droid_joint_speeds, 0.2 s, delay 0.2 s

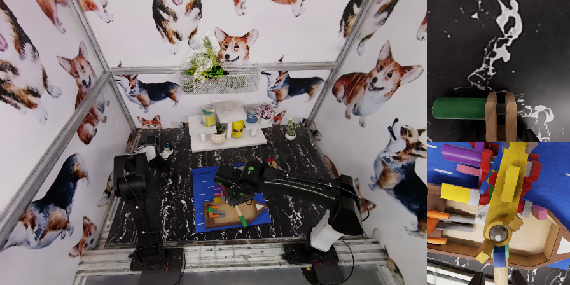R joints 63 96 84 -69 11 46, 177 -15 162, 23 6 -97, 30 -95 1, 21. L joints 7 118 78 -36 7 28, 428 333 16, 25 -10 -96, -38 -93 -1, 39. Camera -145 74 863, 66 -1 -75, -3 -100 -2

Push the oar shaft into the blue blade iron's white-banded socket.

[-0.01, -0.02, 0.03, -0.02, -0.03, -0.03, 0.77, -0.01, -0.02, 0.01, -0.03, 0.00, -0.03, 1.00]
